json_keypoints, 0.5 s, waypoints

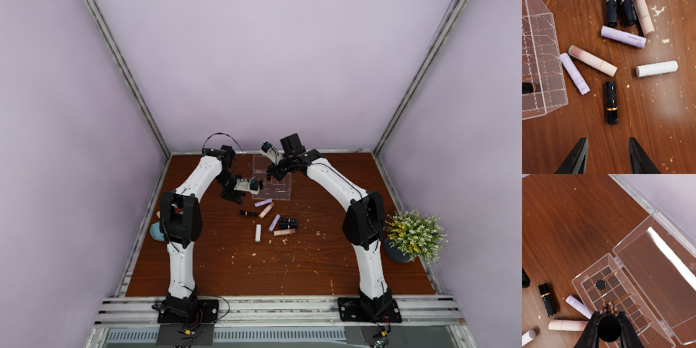R 480 16 171, 42 55 -72, 80 -60 1, 18. L 381 134 112, -10 -40 -91, -97 22 0, 40. Camera -116 46 872, 64 1 -77, -1 -100 -2
{"right": {"points": [430.1, -50.6, 258.0, 465.2, 27.0, 171.3, 495.4, 4.4, 171.6]}, "left": {"points": [392.4, 181.5, 221.1, 351.9, 140.2, 111.8, 410.0, 126.8, 111.5]}}

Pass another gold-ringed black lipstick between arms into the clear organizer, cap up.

{"right": {"points": [434.4, -45.3, 234.9, 475.1, 23.2, 144.6, 490.8, 10.8, 144.5]}, "left": {"points": [387.5, 183.5, 234.0, 349.8, 145.0, 122.6, 408.8, 132.5, 123.2]}}
